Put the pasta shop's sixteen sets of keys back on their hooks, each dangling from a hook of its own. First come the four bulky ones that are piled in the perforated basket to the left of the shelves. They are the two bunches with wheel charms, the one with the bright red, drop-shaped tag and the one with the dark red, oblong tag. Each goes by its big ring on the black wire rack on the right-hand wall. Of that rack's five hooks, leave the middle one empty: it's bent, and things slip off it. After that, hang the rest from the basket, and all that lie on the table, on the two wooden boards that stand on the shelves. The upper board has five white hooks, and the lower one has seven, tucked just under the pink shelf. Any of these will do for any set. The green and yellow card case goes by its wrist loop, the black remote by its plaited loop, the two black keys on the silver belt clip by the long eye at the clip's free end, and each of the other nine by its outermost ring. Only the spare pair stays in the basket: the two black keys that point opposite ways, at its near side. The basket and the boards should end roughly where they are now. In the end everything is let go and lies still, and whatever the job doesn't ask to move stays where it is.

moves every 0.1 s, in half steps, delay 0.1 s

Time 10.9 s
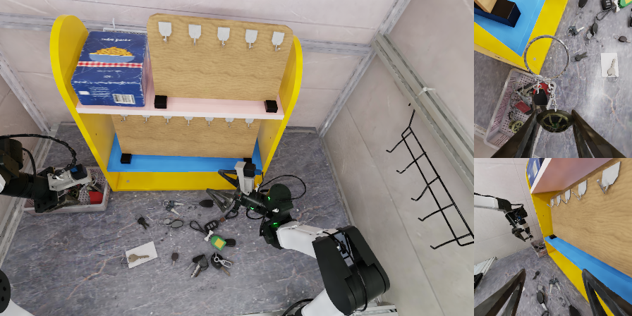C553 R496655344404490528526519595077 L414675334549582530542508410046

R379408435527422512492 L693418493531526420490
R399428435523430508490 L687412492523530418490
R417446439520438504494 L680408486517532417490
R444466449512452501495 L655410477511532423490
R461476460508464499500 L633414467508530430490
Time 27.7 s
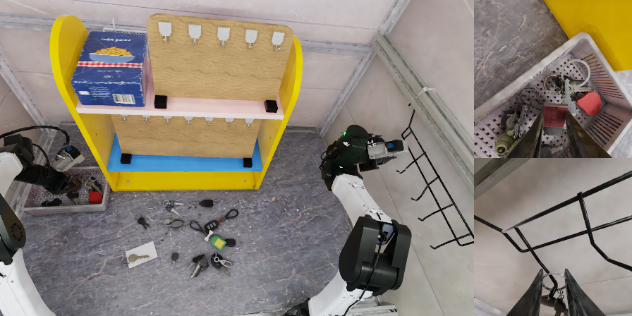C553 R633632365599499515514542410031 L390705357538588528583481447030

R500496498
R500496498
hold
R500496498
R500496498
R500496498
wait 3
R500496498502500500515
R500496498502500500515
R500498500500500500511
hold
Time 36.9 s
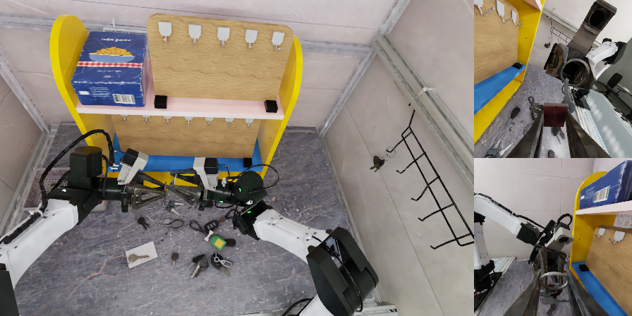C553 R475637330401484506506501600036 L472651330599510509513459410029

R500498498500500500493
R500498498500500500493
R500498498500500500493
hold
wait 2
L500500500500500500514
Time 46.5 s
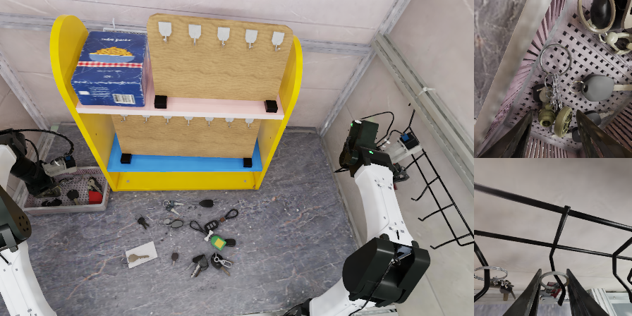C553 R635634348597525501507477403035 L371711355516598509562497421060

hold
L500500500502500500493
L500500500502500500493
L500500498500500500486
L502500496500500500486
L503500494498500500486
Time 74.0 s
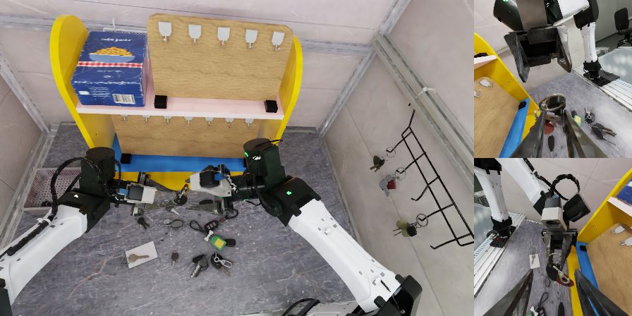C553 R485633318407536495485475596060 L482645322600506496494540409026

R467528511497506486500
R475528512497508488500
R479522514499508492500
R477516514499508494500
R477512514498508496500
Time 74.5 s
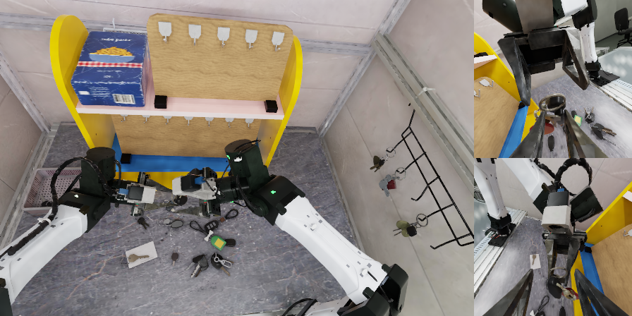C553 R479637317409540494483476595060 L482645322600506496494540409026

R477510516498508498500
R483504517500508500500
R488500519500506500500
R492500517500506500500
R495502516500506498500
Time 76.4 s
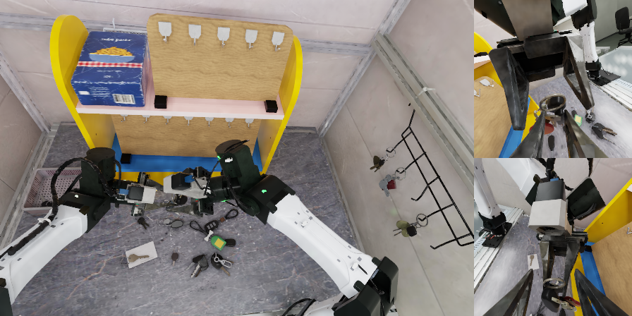C553 R476639319409542497486476596060 L482645322600506497494541409026

R502504500500498502493
R502504500500498502486
R502506498500498500486
R502506496498498500486
R501508492496496500486
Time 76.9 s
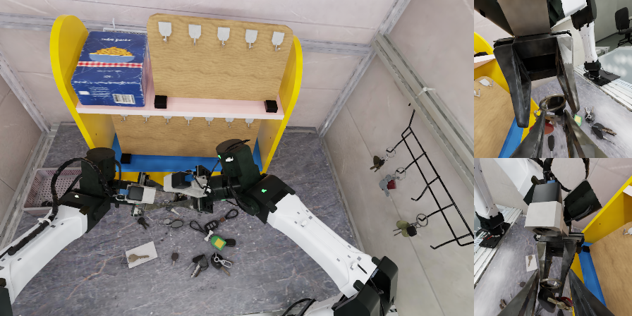C553 R476638320409541498487475596038 L482645322600506497494541409026

R503510492496498498486
R502508496498498498486
R502506500500500498486
R502506500500500498493
R500506498500500498493
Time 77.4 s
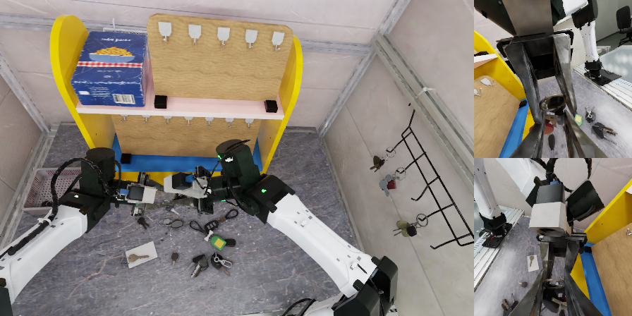C553 R476639319409541496485476596028 L482645322600507497495541409026

R500506498500500498493
R502506500
R502506500
R502506500
R502506500
R502504500
R502504500
R502504500
R502504500
R502504500
R502504500
R502504500
R502504500
R502504500498502500514
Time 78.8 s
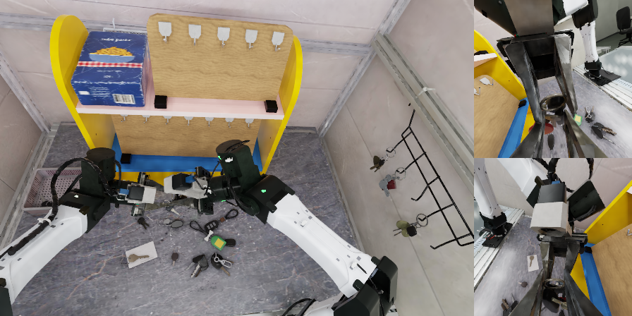C553 R476639319409541496485476596028 L482645322600507497495540409025

R502504502498502500512 L500496500
R502500502498502500508
R498496504 L502494498
R500498504 L502494498
R500496504 L502494498
R499500506 L502496498
R499502506 L502496498
R501506506 L500496498
R501510508 L500496498
R501510508 L500496498
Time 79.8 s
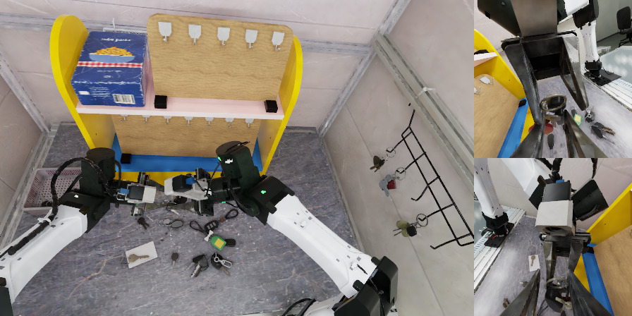C553 R476640318409541495484476596039 L482646322600507498495540408025

R501508508 L500496498
R501508508 L502496498
R501508506 L500496498
R501508508 L500496498
R501508508 L500496498
R501508508 L500496498
R501508506 L500496498
R501508506 L500496498
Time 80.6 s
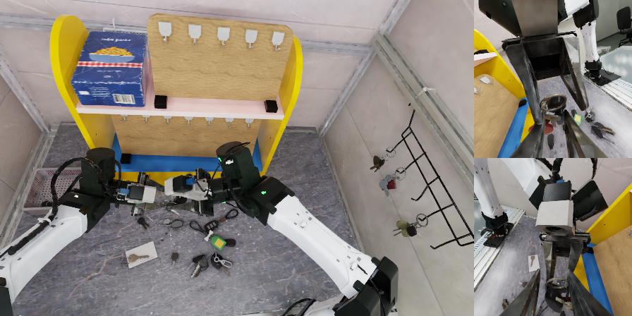C553 R476640318409541495484476596039 L482646322600507498495540408025

R501508506 L500496498
R501508506 L502496498
R501508506 L502496498
R501508506 L500496500
R499504506500502498494 L500496500
R500498504500502498494 L502496498
R500500502500502498486
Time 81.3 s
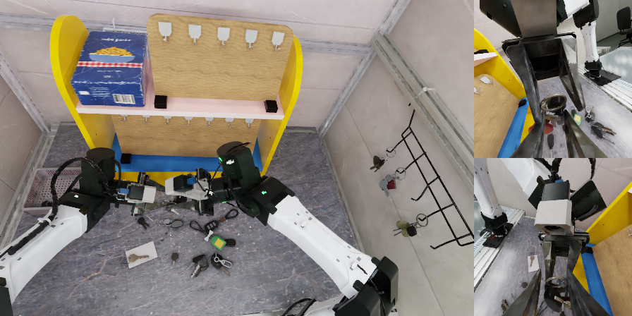C553 R476640319408540496485475596034 L482646322600507498495539408025

R498500498498500498486
R498500496498500498486
R498500496498498498493
R498500496500498498493
R498500496500498496493
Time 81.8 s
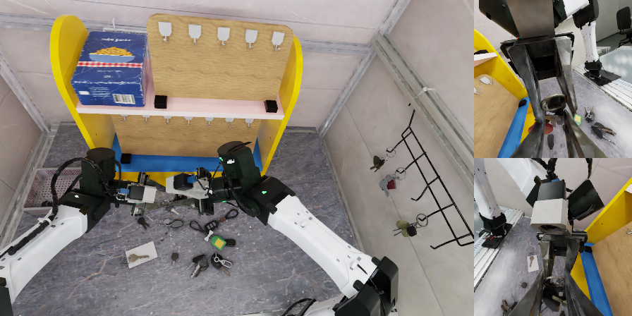C553 R476639320408540496486476596029 L482646322600507498495540408025

R498500496
hold
R498502496
R498504496
R498504496
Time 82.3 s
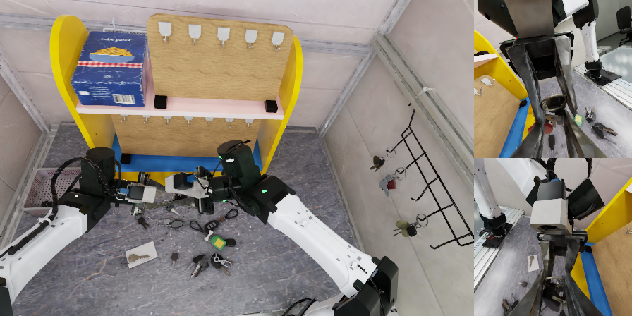C553 R476639320409541496485476596028 L482645323600507498495541409025

R498504496
R498502498
hold
hold
hold
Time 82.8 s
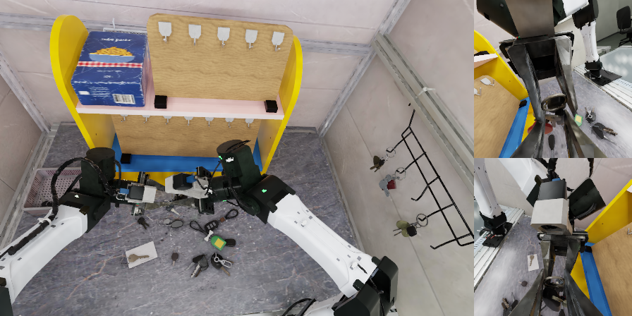C553 R476639320409541496485476596028 L482645323600507498495540409025

L498500500500500500514
L498500500500500500512
L498500500500500500508
R498504496
R498504496
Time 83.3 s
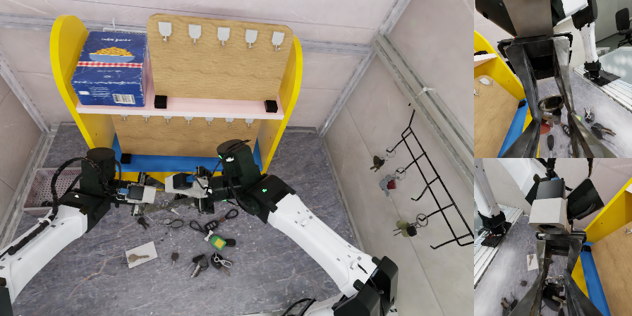C553 R476639320409542497485475596028 L482645322600506497495540408036

R498502498
R520494500 L488500503
R540486501 L478498502
R561488515492516495490 L468498503
R583492533487532489490 L457498504
R604498555479558484490 L457504504
R611500568475574482490 L462518503492498501500
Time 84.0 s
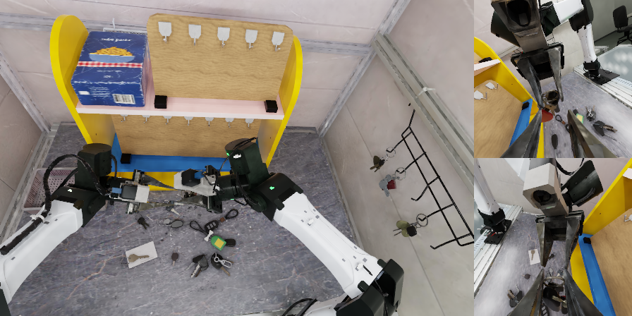C553 R486645326414551505497486599028 L478639322600504494493549413036

R609474558481578490490 L467550507479492508500
R610450556490580497490 L469566511471490512500
R618442552494584501490 L469574513467488513500
R624446551496588504490 L467572509465488513500
R629450545495590506490 L461566505463488515500
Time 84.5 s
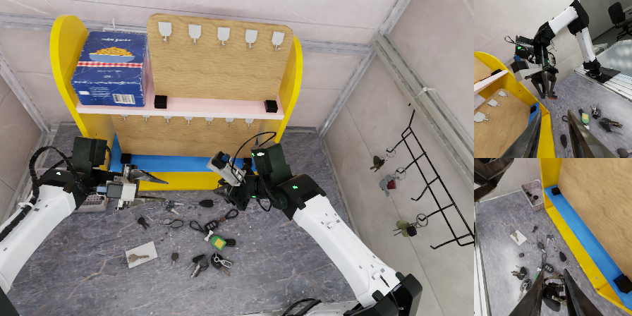C553 R507652336434568532543500590028 L475638323600503494493553416036

R631450539499592506490 L457562504461488515500
R634446532503592508490 L433582514441478529500
R638444524507594509490 L412608518422468543500
R641442514513594509490 L390626521407458556500
R644440506517596510490 L380640516398456563500
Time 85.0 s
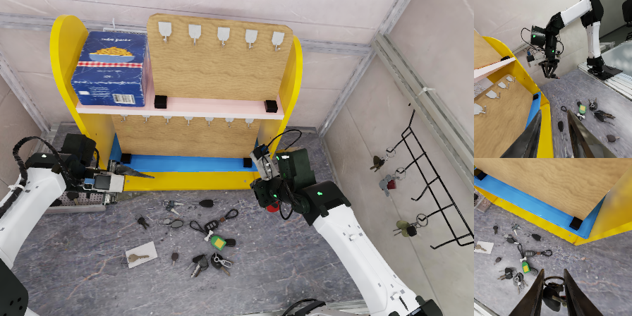C553 R538655342472579555590501544028 L462641328599511507502542409036

R645438497521596508490 L373646507390452565500
R647436491525596508490 L370650497384448562500
R648436479532598507490 L367650484381446558500
R647436469534598505490 L368648474381442554500
R644432456540596503490 L370646471381438550500
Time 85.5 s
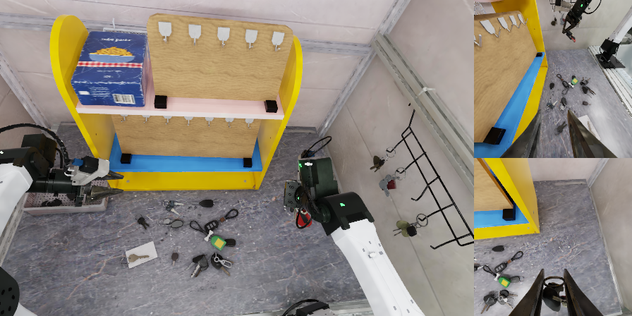C553 R564654339510579561599494491028 L442653333588541524522507403036

R645428448544596500490 L375644463381436548500
R640426436549596496490 L379640463386432546500
R637424428551596492490 L379638463390428547500
R630422417555594489490 L383636464396422545505
R627422407558594485490 L382634468400416545505
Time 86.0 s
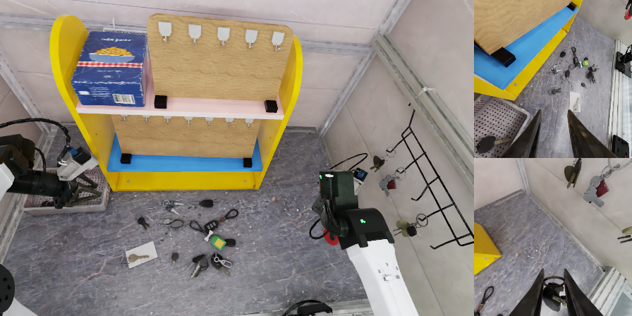C553 R593649326555567550572492431028 L422668334565572525561471427037

R616420394562590479490 L385630478410410546506
R608416385564590475490 L387626486415406549500
R594418384565582471490 L390620494426400548505
R584418387563576469490 L393616503436396549500
R571432404555562473490 L399610507446394547500
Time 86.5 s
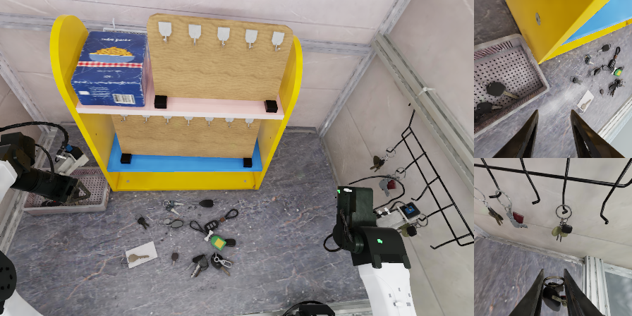C553 R611641308583548529531503405028 L409680338540588524590467471045

R563440419548550474490 L403604512454392548500
R551450448540532479490 L403596512462390545505
R543454472536518483490 L403588510470390546505
R537454493531508487490 L407576504476400542505
R536458503529502488490 L412568498481408538500
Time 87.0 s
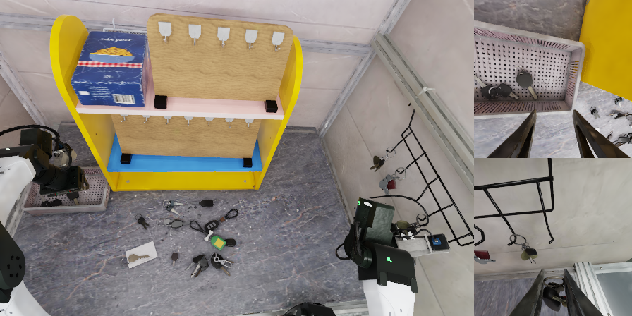C553 R624638294593535509504513401028 L399691348508596526594484531051

R533460511527496490490 L423562487483424533500
R529464517527492492490 L429556480481438529500
R516460519527488494490 L440552471480456524500
R506456521529488494490 L449554463476468522500
R500456518529488492490 L455552460476476520500
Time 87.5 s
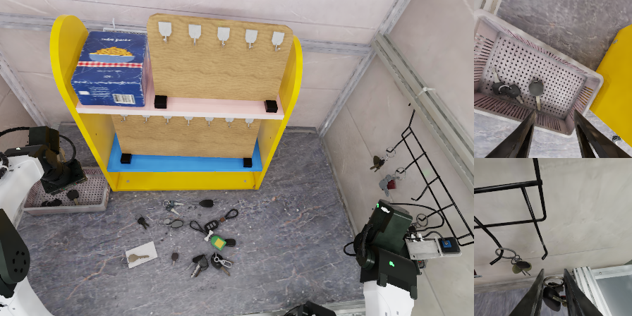C553 R629639294594534506502513401028 L395692352495596529583487554052

R499456514529490492490 L457552458474480520500
R499456510529492492490 L459550458474482518500
R499458508527494492490 L460552456474482518500
R499462506525494494490 L461546459476484518500
R501470508518496496490 L465532461481488516500
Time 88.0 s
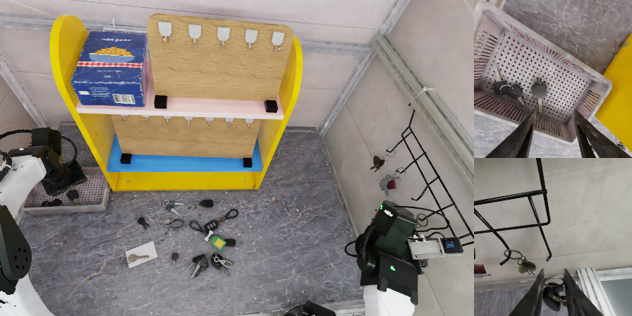C553 R629636295594532511505519402028 L393696352492596525580492559052

R501480510512498497490 L473520466485492515500
R501484508508500497490 L480512474489494511500
R502488504506500497490 L485506483491496507500
R500490502 L489502491495498506500
R500492500 L494502495
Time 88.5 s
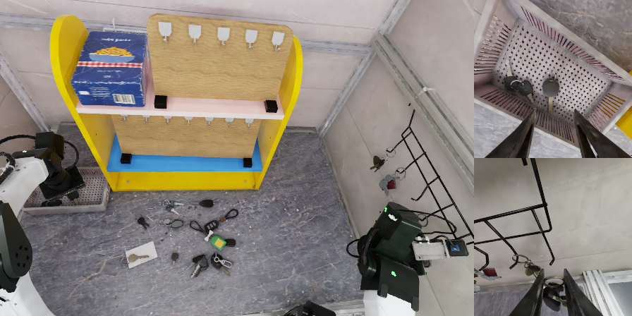C553 R629633296594530514507525403028 L390698348485597518579500562052

R498496500
hold
hold
R500498496
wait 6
R510506501 L491516509
R518510504 L483532515
R525514508 L483550515
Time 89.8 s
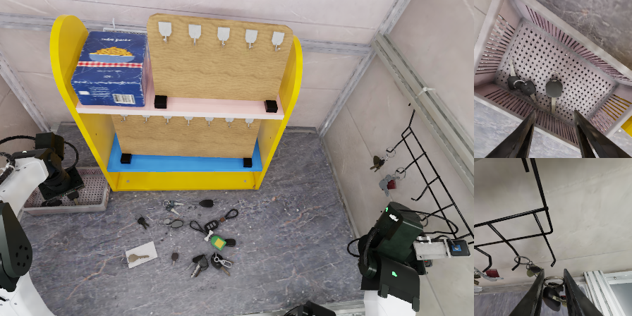C553 R630632295595529513506526403028 L389700347484597517578502563052

R531520515 L485558513500504498500
R530528521498494504490 L493552513
R528528525498490504490 L497542516502506498500
R526526526498490504490 L498524524506506501500
R526526526498490504490 L500512526506506501500
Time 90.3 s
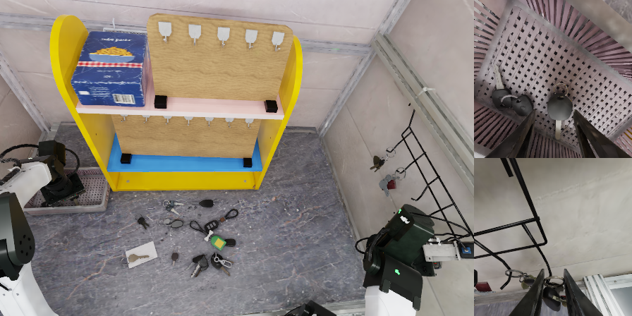C553 R635633295595528511504526404028 L386711349485598516578502563052

R528526521498492502490 L500506520506504501500
R526528520500492502490 L501502516504504500500
R520532520500490502490 L503502514504504500500
R516532521500490502490 L503502512
R513530517500492502490 L503502512
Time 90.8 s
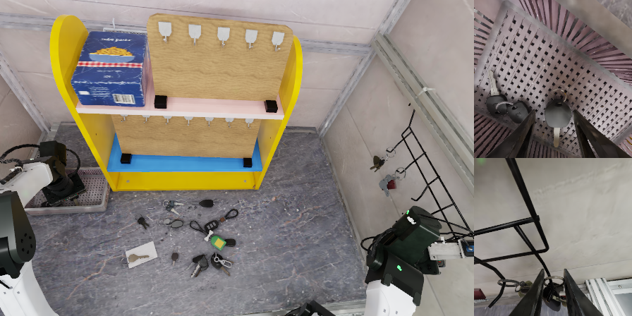C553 R639636296595529511504525403028 L386711350485597517578502563052

R507526517500494502490 L503502512
R505518514500494502490 L501502510
R503516514500494502490 L501502510
R503518514500494502490 L501502508
R503516512500494502490 L501502506
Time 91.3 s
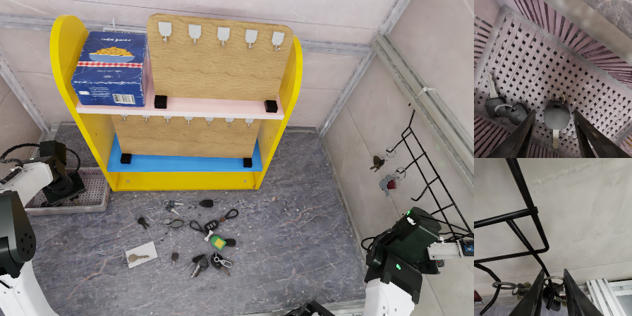C553 R640637296595529512504525403028 L386711350485597518579501562052

R501516510
R501512508
R499510506
R500512504
R500512504
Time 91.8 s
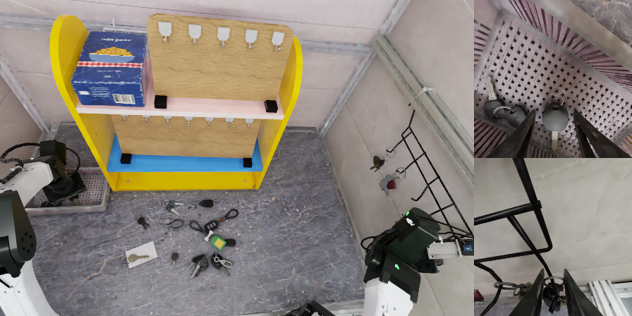C553 R641637298595529514506526404028 L386711351485597518579501562052

R500512502
R498508498
R498508498
R498508498
R498508498
R498506498
R498506498
R498506496
R498506496
R498506496
R498508498
R498508498 L500500500500500500495
R498508498 L500500498500500500495
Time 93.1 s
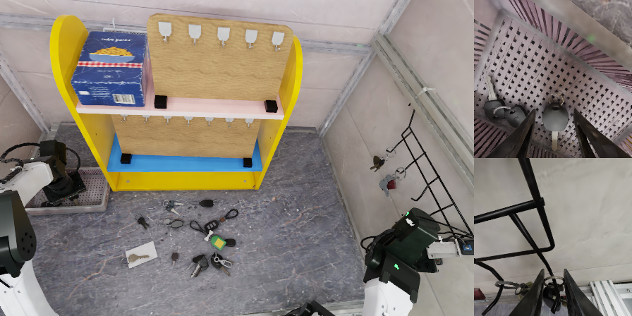C553 R641638298595529515507526404028 L386711351485597519579500561051

R498506498 L500500498500500500490
R498506498 L498500496498500500490
R498506498 L498500496498500500490
R498506498 L499500494498500500490
R498506498 L501500492498500500490
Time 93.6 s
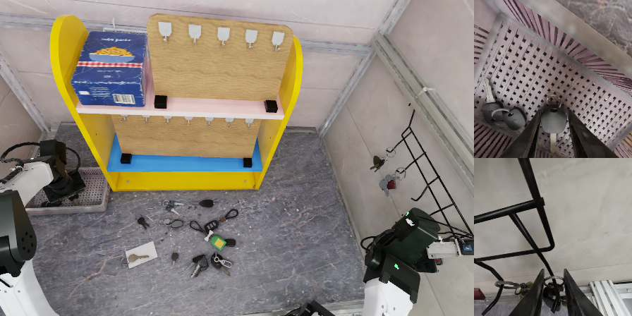C553 R640638298595529515507526404028 L386711352485597520579500561036

R498506496 L501500490496500500490
R500506496 L501500490496500500490
R500506496 L501500490498500500495
R500506498 L501500492498500500495
R498504498 L501502492496500500495
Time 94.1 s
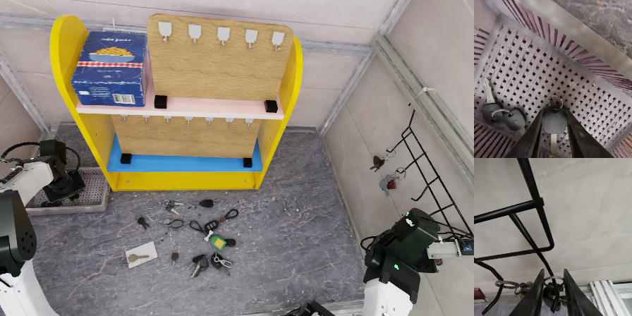C553 R640638298595529515507526404028 L386711352485597520579500561032

R500504498 L503500492498500500505
L503500492
L501502492
L501500492
L501502492
L503502492
L503500492
L503502492
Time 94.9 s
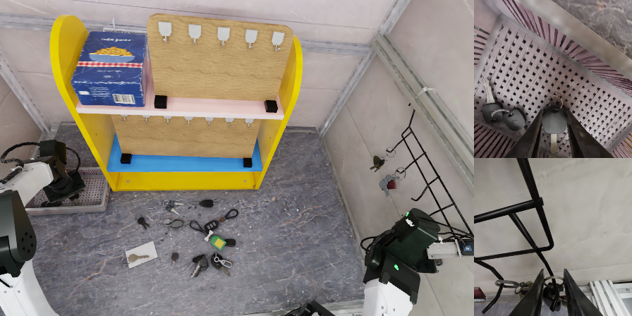C553 R640638298595529515507526404028 L386711352485597520579500561032

L501502492
L501502492
L501500494
L502500496
L502500496
L500500496
L501500494
L500500496
L502500496
L500500496
L500500496
L500500496
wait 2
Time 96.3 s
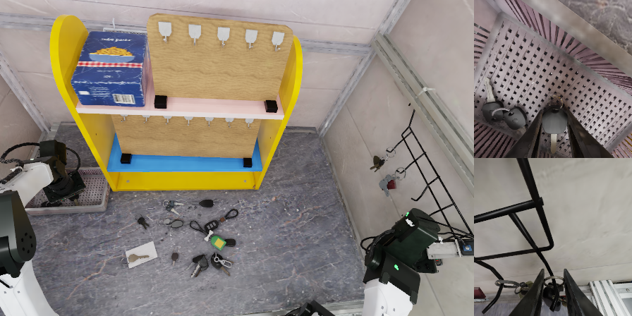C553 R640638298595529515507526404028 L386711352485597520579500561032

hold
R500504498500500500515
R500504498500500502515
R500500500500500500511
R507464509515500489500
R507458509517500487500
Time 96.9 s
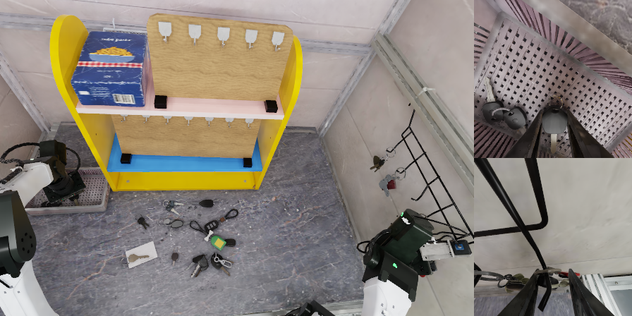C553 R639644297593536512506518402042 L386711352485597520579500561032

R507458509517500487500
R485450507517500487500 L495456508510500503500
R464444503517500487500 L492412517522500506500
R433446510513494491500 L490386523529500509500
R412454516506490497500 L484362541541500512500
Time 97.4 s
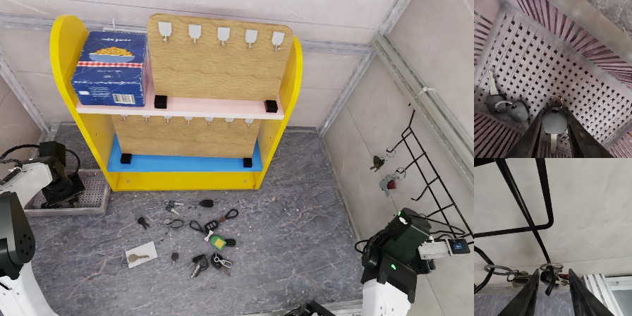C553 R636641298593534515509520402042 L387710348486598516579501561032

R407490548494474503500 L485332553553502517500
R407522572481460506500 L491314553559506519500
R402546584473450510500 L507308539560514521500
R394554591469442509500 L522306526560522525500
R378552584469438509500 L537312511558530527500
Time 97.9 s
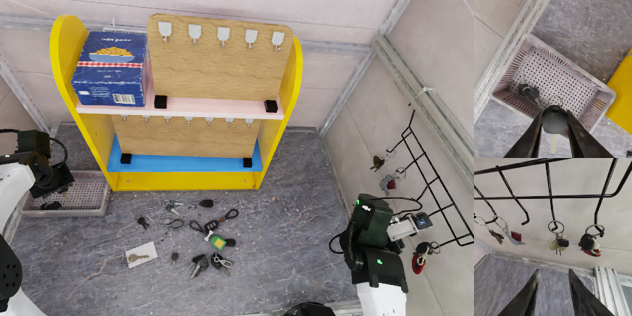C553 R616642312584539538536512408042 L388686347481593533581496559032

R367550577471434510500 L543316508558534529500
R356550566469432507500 L544320498560534531500
R351548553469432507500 L545322490560534531500
R344546543465430505500 L551312488565534536500
R340546534462428503500 L553298491571534538500
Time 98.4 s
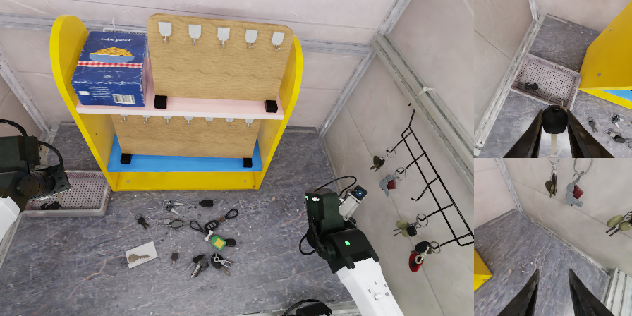C553 R588655326559554560573494432042 L398662337479581554591497540032

R337544526460426499500 L560286505575534539500
R336544520458426496500 L561278519579532539500
R334542516458424496500 L565272542579528535500
R332542514456422496500 L565260556581524533500
R330542511458420496505 L570242568586520528500
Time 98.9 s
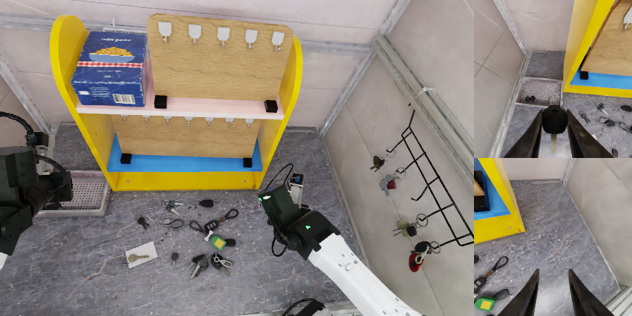C553 R557665331531571563595479478042 L412639332482563576598507517032

R326544511458418494505 L574236573586516522500
R324548513460416497506 L582248577583512513500
R324548519462414499500 L588258576580510507500
R325552525466412503505 L596268573578506501500
R324552533469410507500 L601270567577506495500
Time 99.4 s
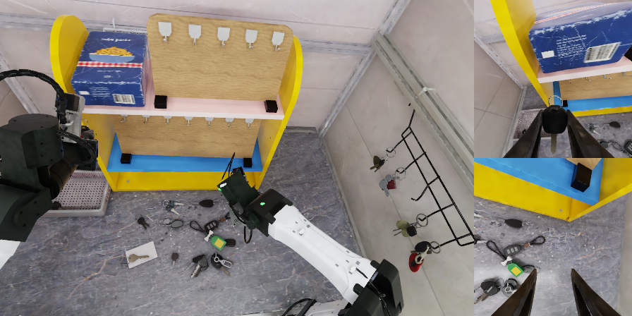C553 R526675335507587549592476531050 L431612345489540591598518504032

R322556535473406514505 L609276558577504487500
R322560533476404518500 L614282548576504482500
R327566527482404521505 L622292533574504476500
R333568522484406523500 L627298521571504472500
R352560513490416525500 L624310503567502468500
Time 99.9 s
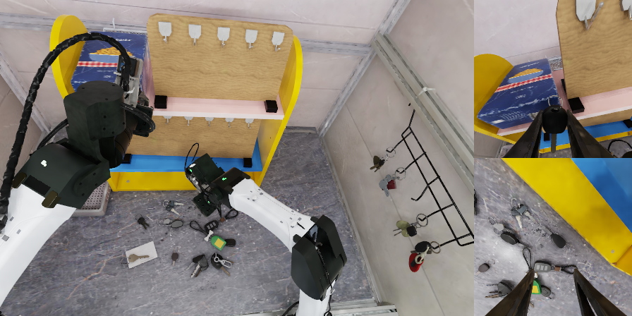C553 R495692344481595526561491579058 L462592360499518598598520497032

R369552507492424525500 L621320488565502464500
R398534497496438524500 L600342481560500461500
R416522497498450522500 L580356481556500461500
R441508491500466518500 L542378498547498462500
R455500492501478514500 L515392513543496464500
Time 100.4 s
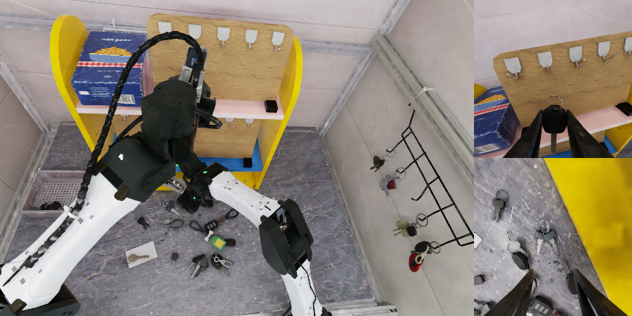C553 R481701346467594513535500594058 L488583362505504600599516495032

R465496491501484512500 L492402517539496465500
R468496493501488510500 L483404517539498467500
R470498493501490508500 L476398504537498469500
R472498494499492508500 L475388490537500467500
R474498494499492506500 L480384480539502467500
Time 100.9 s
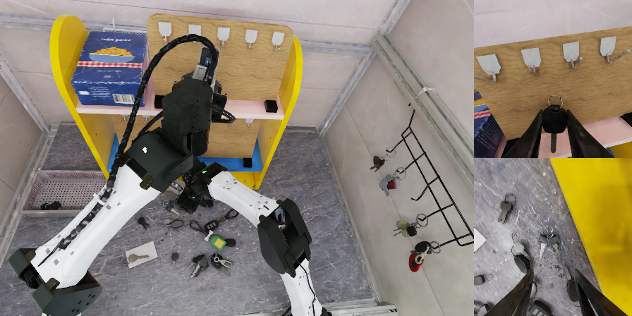C553 R478700346463592511529500596058 L491586369502502600599514498032

R482502494500494504500 L482388476537502469500
R492502497 L482390476537502469500
L482392476535502471500
L484396477534502473500
L486408479530502475500
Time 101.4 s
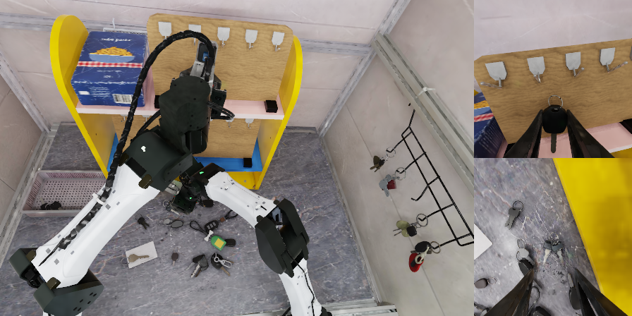C553 R475700345461591510527501596058 L490580368502496600600510499032

L489432485524502480500
L493448487519502486500
L493458489515502487500
L493466491511502491500
L495476492506502495500
